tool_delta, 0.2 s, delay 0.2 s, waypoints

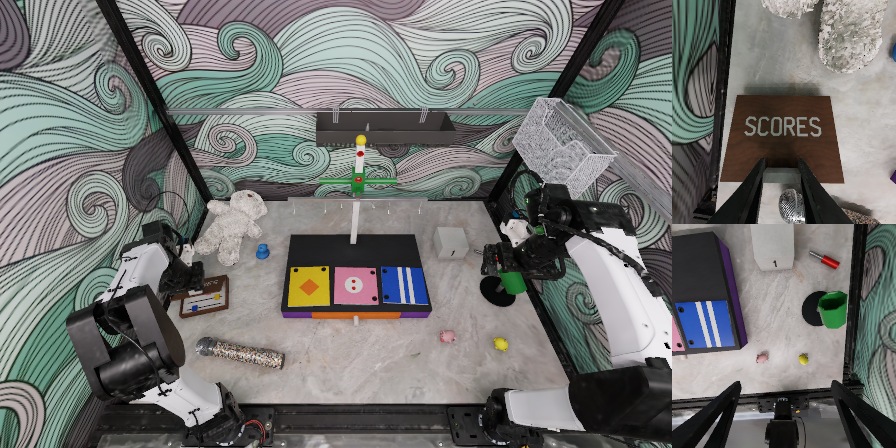R 392 558 329, 2 98 19, 100 0 -9, 97. L -397 701 365, -6 98 18, 97 1 24, 34. Camera 792, 0 76 65, 100 0 0

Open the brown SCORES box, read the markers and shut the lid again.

R500499501500500500500 L472501520498526501498
